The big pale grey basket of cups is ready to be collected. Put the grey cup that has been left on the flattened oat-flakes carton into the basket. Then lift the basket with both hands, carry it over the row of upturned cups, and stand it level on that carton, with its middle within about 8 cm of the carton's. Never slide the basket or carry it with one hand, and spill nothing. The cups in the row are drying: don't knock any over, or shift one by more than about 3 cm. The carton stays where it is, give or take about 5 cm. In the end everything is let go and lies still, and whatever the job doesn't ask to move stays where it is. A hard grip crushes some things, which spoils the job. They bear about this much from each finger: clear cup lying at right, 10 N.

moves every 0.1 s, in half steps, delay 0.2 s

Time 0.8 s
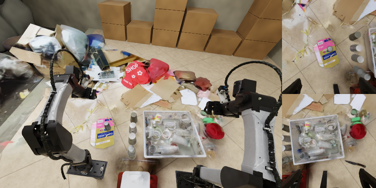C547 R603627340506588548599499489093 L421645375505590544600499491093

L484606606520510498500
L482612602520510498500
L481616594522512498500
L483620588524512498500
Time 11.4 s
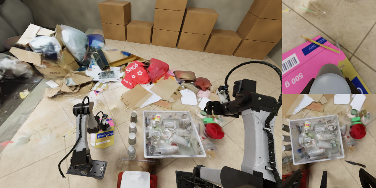C547 R603627340506588548599499489093 L426761388522577560594500465049

R510534501500498502500 L527412516
R512534501 L527388536510498499500
R506520504 L515406543514498499500
R506524506504494502495 L519414535512496499500
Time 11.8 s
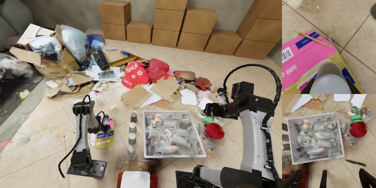C547 R604632340506589546599499488093 L430756383522581554593498464049

R509530507504494504495 L524420524508496499500
R512544505504494504500 L535406517506498500500
R507534508504494504500 L530410530510500499500
R507532508506492504500 L533410534512498499500
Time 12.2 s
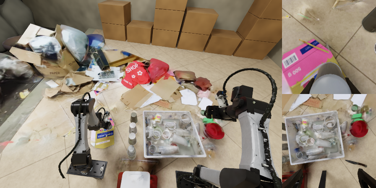C547 R606638340505589545599500488089 L434745384521581555594499465049

R509532511506492504500 L536418525508496497500
R511544507504494504500 L547414516506496498500
R507534508504494504500 L542424521508496497500
R507534510506494504494 L546426523508496497500
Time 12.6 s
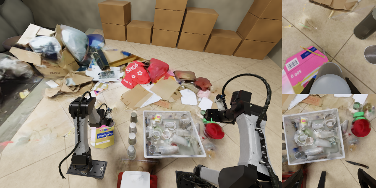C547 R609645340503589545599502489089 L440734386521580556594500465049

R511536509506494504494 L550432520506494498500
R511546509504494504500 L564426519506494500500
R507534508504494504500 L554430524508496497500
R507534510504492504500 L556434530510494497500
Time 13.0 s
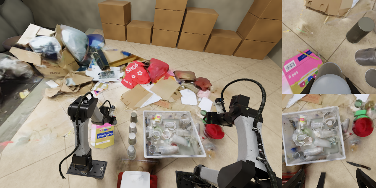C547 R611652340502590544599503490084 L448727386521580556594500465049

R511540511504492504500 L561438533510492497500
R513554509502494506500 L573434535512492497500
R509546507502494506500 L567436535514494495500
R509544509502494506494 L567438537514494495500
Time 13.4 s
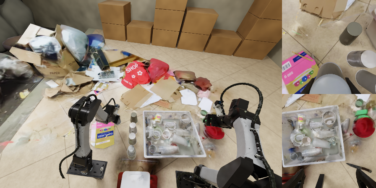C547 R613658340501589545600504491084 L458722385520582554594500465049

R509544511502492506494 L569444537512492495500
R511554511502494506500 L581444538514492495500
R507546508500494506500 L573448535514494495500
R507544508502494506500 L573460531512492495500
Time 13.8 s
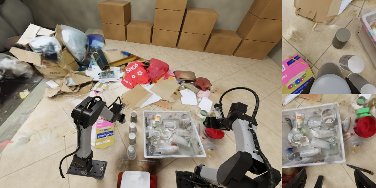C547 R615665341499589545600505492078 L469718386519581555594501465049

R509544509502494506500 L572470529510490495500
R511554507502494506500 L583474532508492495500
R506546506500494506500 L570482525506494496500
R507544508502494506494 L570484523506494498500
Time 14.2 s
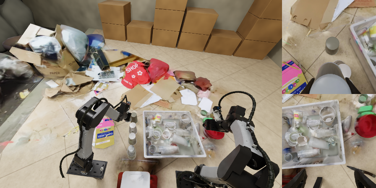C547 R618672341497590544600506493078 L481715388520580557594501466049

R509544509502494506494 L570486523506492498500
R510556505503494508500 L584486526506492498500
R504548504501494508500 L572484523506494498500
R504546504503494508500 L572482521506494498500
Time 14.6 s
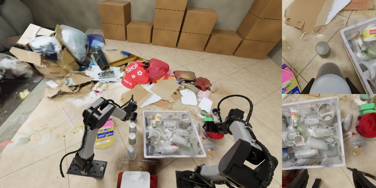C547 R620679342496590544600508494073 L493715389519580557594502467049

R507546508502492506500 L572484521506492498500
R508554505503494508500 L584486524506492498500
R504548504501494508500 L572486519506494496500
R502546504503494508494 L573488516506494496500
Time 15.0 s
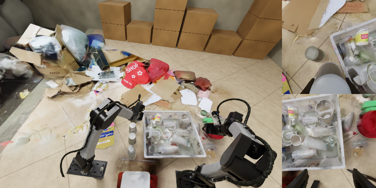C547 R623686342494590543599509495073 L505714390518579558594502467049

R504546506502494506494 L571488517504492498500
R506556504503494508500 L586488522506492498500
R502548502501494508500 L571486517506494498500
R502548502501494508500 L569496513504494498500
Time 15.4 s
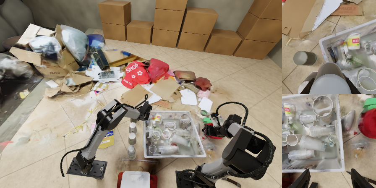C547 R625693343492590543599510496067 L517715390518579558595502468049

R504548504503494508500 L567508515504494500500
R506556502501494508500 L580516520504494500500
R502546500501494508500 L563510515504494498500
R500546500501494508494 L555524510504494498500
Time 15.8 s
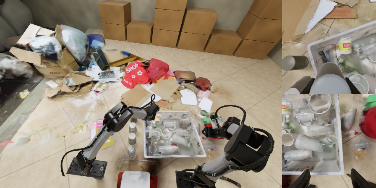C547 R628700343491590542599512497067 L530716391518579559595502469049

R500548502503494508494 L547538512504494498500
R504558502501494510500 L552554518506494498500
R500548500501496510500 L541542513504496498500
R502544502503494508500 L527548510
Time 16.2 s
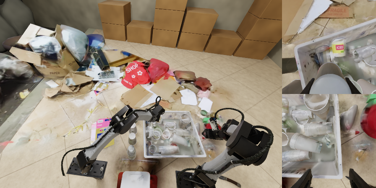C547 R630707344489590541599513498062 L539723392517579559595502470049

R506540506504494506500 L521548514506496496500
R509550507503494508500 L520558521508496493500
R506542506503496508500 L520548521510496493500
R509538509505496508494 L517550519510498493500
